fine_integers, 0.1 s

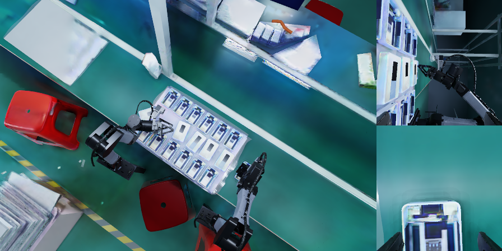R 321 -333 21, 45 -9 -89, -13 -99 3, 75. L 299 130 124, 42 -91 -1, 2 -1 100, 93. Camera 113 -71 1317, 20 11 -97, 49 -87 0
32111,-33299,2051,29923,-1782,7136,7518,29922,12966,12431,15531,3491,3270,9266

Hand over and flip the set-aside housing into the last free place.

32364,-32636,1838,30211,-1389,7587,7506,29922,12966,12432,15539,3490,3271,9320
